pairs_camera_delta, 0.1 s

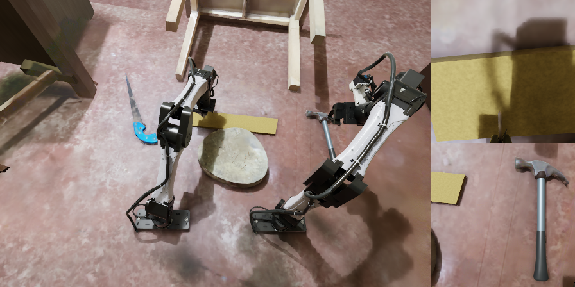R 424 -86 750, -2 0 100, 100 2 2, 92. L -55 -132 1047, -1 43 90, 98 18 -7, 1. Camera 915, 2 -48 -88

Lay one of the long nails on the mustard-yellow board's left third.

R: position x=+0 y=+0 z=+0 rotation rx=+0.1 ry=+0.0 rz=-0.1 | L: position x=-9 y=+21 z=+25 rotation rx=-3.1 ry=-4.0 rz=-4.6 grip=-1
